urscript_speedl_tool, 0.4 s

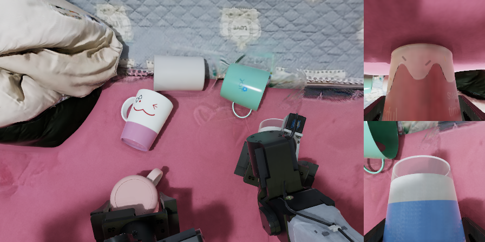R 186 698 208, 22 78 59, 94 -1 -34, 91. L -84 656 113, -16 70 70, -98 -5 -17, 92. Camera 744, 0 92 38, 100 0 0

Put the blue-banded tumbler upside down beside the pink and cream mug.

speedl(in_tool([0.000, 0.000, -0.001, 0.00, 0.00, 0.00]), a=5) # right
rq_move(0) # right
speedl(in_tool([0.000, 0.000, 0.000, 0.00, 0.00, 0.00]), a=5) # left
rq_move(0) # left
